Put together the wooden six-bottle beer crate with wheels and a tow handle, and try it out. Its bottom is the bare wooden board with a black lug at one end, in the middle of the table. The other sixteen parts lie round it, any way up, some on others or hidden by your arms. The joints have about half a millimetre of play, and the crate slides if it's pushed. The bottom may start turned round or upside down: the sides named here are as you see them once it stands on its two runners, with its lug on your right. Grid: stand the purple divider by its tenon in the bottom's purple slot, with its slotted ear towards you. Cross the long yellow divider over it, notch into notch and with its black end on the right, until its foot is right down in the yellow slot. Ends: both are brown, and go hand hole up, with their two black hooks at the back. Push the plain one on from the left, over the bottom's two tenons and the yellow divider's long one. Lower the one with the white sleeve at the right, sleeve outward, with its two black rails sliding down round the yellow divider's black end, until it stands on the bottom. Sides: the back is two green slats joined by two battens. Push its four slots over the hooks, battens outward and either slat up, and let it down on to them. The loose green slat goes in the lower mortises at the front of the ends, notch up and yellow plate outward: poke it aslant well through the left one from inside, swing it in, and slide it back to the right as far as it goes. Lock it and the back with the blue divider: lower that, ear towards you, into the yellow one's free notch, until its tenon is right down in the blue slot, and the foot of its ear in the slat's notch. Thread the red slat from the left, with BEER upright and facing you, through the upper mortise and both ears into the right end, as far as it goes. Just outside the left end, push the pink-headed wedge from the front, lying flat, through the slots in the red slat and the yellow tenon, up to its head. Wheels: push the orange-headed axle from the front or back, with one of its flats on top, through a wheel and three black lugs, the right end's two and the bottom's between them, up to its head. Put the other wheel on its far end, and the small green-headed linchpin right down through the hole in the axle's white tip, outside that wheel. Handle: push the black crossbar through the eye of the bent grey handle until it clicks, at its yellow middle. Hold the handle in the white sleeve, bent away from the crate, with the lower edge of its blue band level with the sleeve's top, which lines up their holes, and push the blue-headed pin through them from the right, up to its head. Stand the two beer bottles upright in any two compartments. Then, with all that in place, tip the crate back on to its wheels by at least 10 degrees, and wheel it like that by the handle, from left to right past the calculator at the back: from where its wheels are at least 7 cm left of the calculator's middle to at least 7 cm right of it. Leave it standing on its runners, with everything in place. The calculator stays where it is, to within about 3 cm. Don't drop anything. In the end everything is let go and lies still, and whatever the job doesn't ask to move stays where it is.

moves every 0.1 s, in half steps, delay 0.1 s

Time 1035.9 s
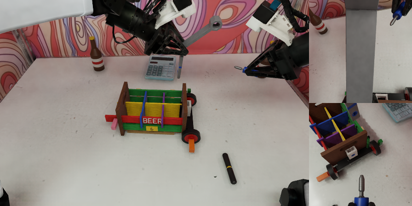C543 R554566349439568541558503581013 L520561367584553504495516401020

R482470483509488508490 L527538465475506495490
R485470489509492508490 L524534467478506494490
R488470493511494509490 L523534469481506496490
R487468495512496507490 L520536470481506496490
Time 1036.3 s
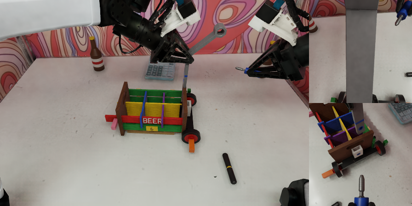C543 R553565347437567539554503584013 L523565365586552499495506400020

R490472497510498506490 L516538472485508498490
R493478496509498505490 L512538475489508498490
R497484498505500503490 L509536477494508499490
R498494499 L506528478494508499490
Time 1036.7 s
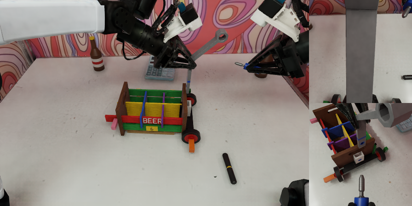C543 R552562347434564540553501585013 L525569364586550497496502400020

L504530477495508501490
L503530479495506501490
L503536479495506501490
L503536479495506501490
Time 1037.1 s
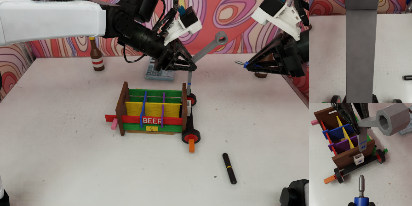C543 R551561347434563541553500585013 L525571364587550497495502400020

L503528479495508501490
L503522479495506501490
L503520479495508501490
L503518479495508501490
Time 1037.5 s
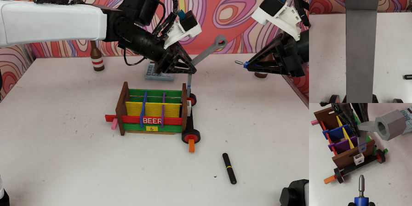C543 R551561347434563541553500585013 L525572364587550497495502400020

L503518479495508501490
L501518478495508501490
L502516480495506501490
L503512483496504502490
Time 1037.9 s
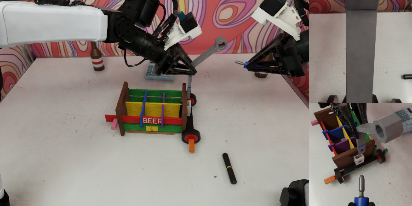C543 R551561346434563541553501585013 L525573363587550495494500400020

L501506491
L499502497
L497502498
hold
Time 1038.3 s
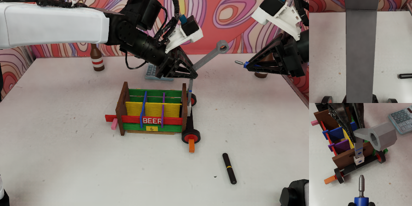C543 R551561346434563541553501585013 L526574362586550493493499400020

hold
hold
hold
hold
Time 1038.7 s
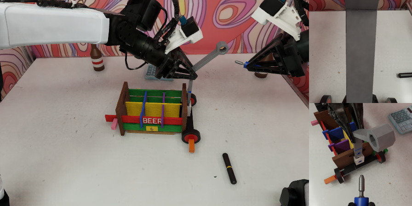C543 R552561347434563541553501585013 L525575361586550493493498400020

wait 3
L498502503
L499508506
L499510506
L501508505
L501504505
L503502506
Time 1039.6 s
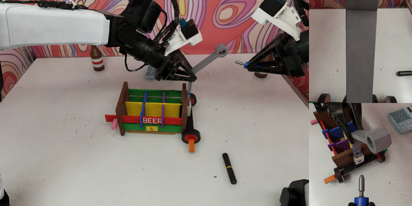C543 R552561347434563541553501585013 L525576361586551492492498400020

L503500506
L504500505
L504500505
L504502505
L502502504
L501504503
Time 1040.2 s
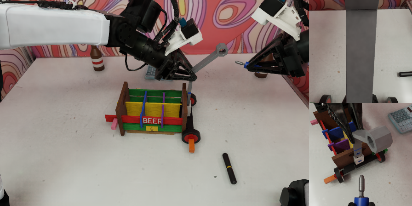C543 R552561347434563541553501585013 L525576361586550493492499400020

L501504503
hold
hold
hold
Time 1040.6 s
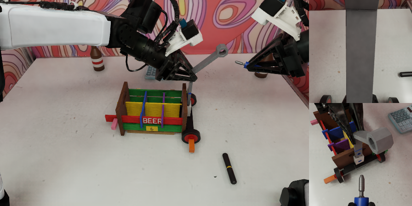C543 R552561347434563541553501585013 L526577362586550493492499400020

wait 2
L500500500
L500504500
L500508500
L500512500
L498514499
L500514500
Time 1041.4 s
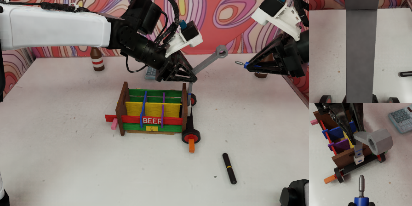C543 R552561346434563541553501585013 L526577362586550493492499400020

L499514502
L500514500
L500514500
L500510500
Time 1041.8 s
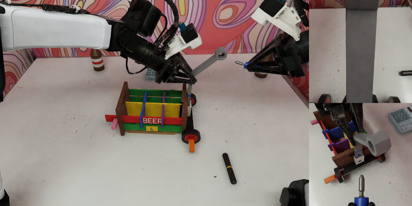C543 R552561346434563541553501585013 L525579362586550493492499400020

L500506500
hold
hold
L500508500
L500514500
